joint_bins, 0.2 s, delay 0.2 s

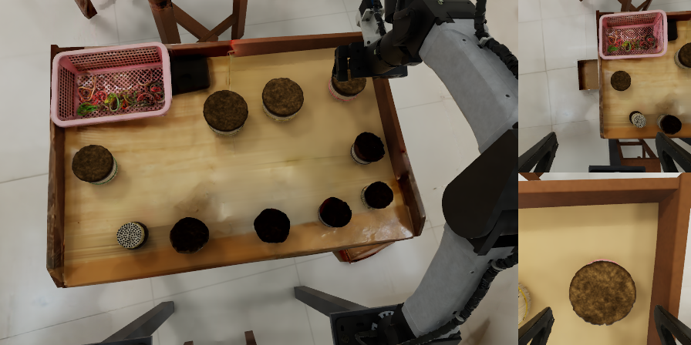R joints -1 129 111 -53 -1 -4, 516 -278 81, 32 1 -95, 4 -100 0, 93. L joints 13 76 99 -84 5 11, 271 314 323, 50 2 -87, 1 -100 -1, 93. Camera 159 21 636, 26 -12 -96, -10 -99 10

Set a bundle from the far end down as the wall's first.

128 128 128 128 128 128 255 128 128 128 128 128 128 255
